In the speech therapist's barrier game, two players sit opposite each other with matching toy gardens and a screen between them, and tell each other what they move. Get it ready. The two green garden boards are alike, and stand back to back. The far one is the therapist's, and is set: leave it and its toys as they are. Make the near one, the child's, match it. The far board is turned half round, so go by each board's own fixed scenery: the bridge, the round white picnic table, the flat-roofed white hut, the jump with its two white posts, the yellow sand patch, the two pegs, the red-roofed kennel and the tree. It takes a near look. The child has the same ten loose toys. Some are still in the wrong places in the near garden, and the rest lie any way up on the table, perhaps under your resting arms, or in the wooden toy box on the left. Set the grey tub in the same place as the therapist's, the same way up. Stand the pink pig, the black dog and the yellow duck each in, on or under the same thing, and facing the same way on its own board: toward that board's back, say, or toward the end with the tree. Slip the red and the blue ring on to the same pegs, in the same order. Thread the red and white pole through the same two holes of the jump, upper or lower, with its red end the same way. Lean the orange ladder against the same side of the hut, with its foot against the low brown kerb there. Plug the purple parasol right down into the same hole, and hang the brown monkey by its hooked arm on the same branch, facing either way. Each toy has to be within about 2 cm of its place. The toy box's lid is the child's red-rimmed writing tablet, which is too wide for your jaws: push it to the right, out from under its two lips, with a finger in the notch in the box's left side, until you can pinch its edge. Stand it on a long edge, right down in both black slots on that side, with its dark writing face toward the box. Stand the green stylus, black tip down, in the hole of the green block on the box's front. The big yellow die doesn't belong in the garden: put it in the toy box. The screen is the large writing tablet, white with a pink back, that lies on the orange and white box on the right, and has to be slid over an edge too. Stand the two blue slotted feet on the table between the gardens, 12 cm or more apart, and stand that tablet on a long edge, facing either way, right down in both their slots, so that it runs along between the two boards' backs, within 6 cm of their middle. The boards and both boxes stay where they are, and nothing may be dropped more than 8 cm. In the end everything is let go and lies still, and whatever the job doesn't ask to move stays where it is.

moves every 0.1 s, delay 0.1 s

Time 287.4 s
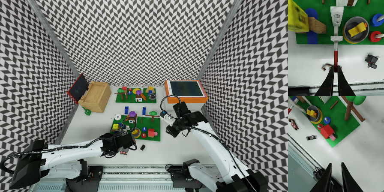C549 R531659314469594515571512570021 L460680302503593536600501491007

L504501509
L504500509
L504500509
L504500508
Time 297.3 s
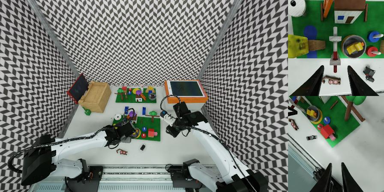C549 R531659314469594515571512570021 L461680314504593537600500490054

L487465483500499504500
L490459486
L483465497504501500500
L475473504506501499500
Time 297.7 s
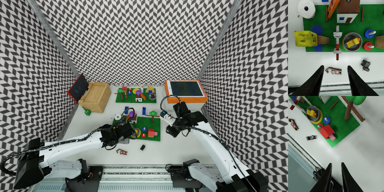C549 R531659314469594515571512570021 L459670310502593537599502490054

L466484512507501498500
L463492517507501498500
L467499519506501500500
L482500514504503499500
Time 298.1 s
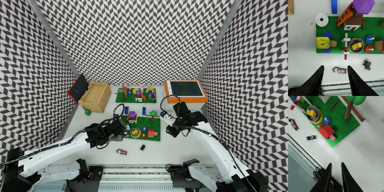C549 R531659314469594515571512570021 L450665314504590543600499492054

L490502513504503499500
L493504512504503499500
L493505512503502499500
L495504511503501498500
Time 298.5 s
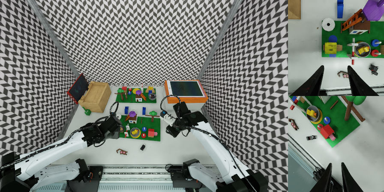C549 R531659314469594515571512570021 L445666318503589546600501491054

L497502510503501498500
L498503508503501498500
L497503508503501498500
L496504508503501498500
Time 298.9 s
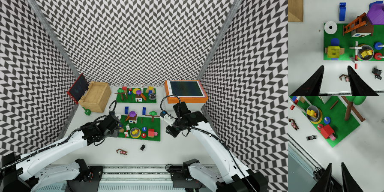C549 R531659314469594515571512570021 L443666321502588548600502491054

L497503508503501498500
L499501505502501497500
L501499503502501497500
L502499502501501497500
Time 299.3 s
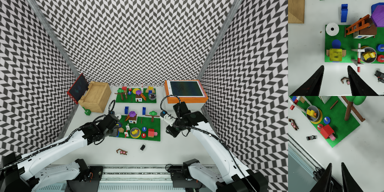C549 R531659314469594515571512570021 L442667323502587549600502492054

L502500500
hold
hold
hold
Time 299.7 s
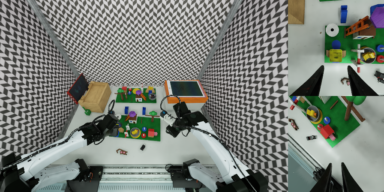C549 R531659314469594515571512570021 L442667323503587549600501491054

hold
hold
hold
hold
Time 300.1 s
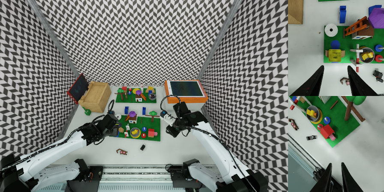C549 R531659314469594515571512570021 L442667323505587549600500491054

hold
L501508506501501500500
L503514511
L505517514501502499500
L506517513
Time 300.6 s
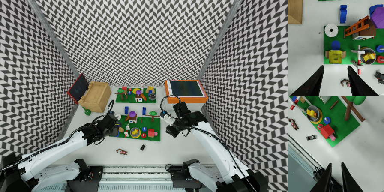C549 R531659314469594515571512570021 L442670324505587550600500491054

L505514511
L504512509
L503511508
L503508506
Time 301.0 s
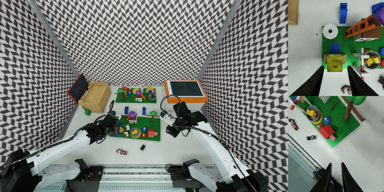C549 R531659314469594515571512570021 L442674327506586550599499490054

L503508505
L502509505499500501500
L501511505
L500510504
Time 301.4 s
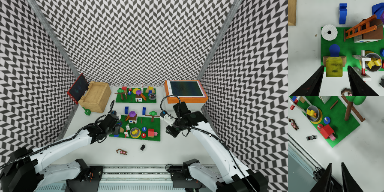C549 R531659314469594515571512570021 L443676328507586550599499490054

L500507503
L500505502
L500504501
L500504500
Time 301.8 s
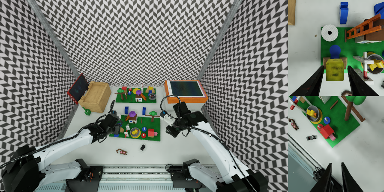C549 R531659314469594515571512570021 L442677329506586550599499490054

L500504500
L500504500
L500504500
L500503500
hold
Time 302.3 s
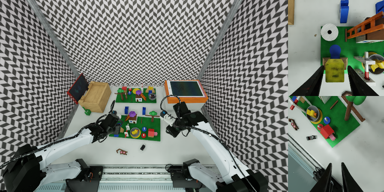C549 R531659314469594515571512570021 L442678329506587550599499490054

hold
hold
L500500500500500500471
L500500500500500500471
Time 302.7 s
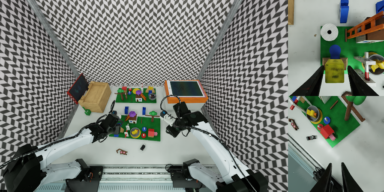C549 R531659314469594515571512570021 L443678329506587550599499490054

L500500500500500500484
L500500500500500500490
L500500500500500500490
L500500500500500500490
L499485497499501500490
L498469494499502501490
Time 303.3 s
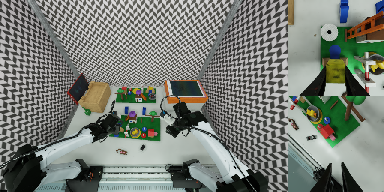C549 R531659314469594515571512570021 L443678329506587550599499489036

L495459503498503501490
L493452514499504499490
L487461524499504499490
L482471526498505500490
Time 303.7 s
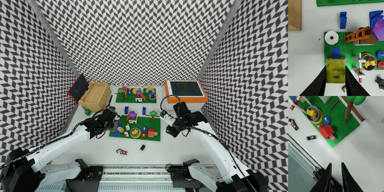C549 R531659314469594515571512570021 L441667333507587549599499489036

L482479528498505500490
L490485519498506500490
L490483520500505499490
L488481523500505499490
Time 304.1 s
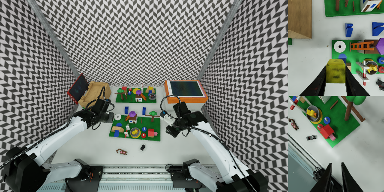C549 R531659314469594515571512570021 L434662341507588548599499489036

L481477531501503499490
L488481523502503499490
L488482521502504499490
L486481522501504499490
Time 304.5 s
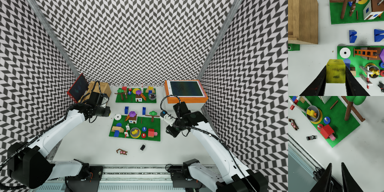C549 R531659314469594515571512570021 L427658349507588548599499489036

L479477531502503499490
L476476533503503499490
L476478530504504500490
L476479529503504500490
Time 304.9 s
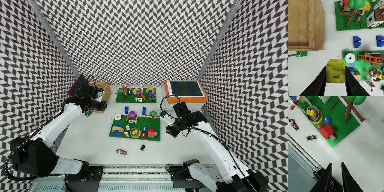C549 R531659314469594515571512570021 L419654359507587549599499489036

L486483520503504499490
L485484521504504499490
L483484522504503499490
L476481530506502500490
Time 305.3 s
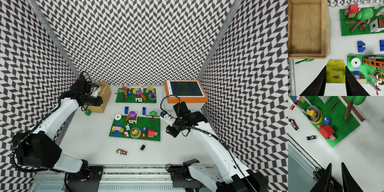C549 R531659314469594515571512570021 L412651365507586550599499489036

L480483526506502500490
L480486524506502500490
L479486527507502500490
L474485532508502501490
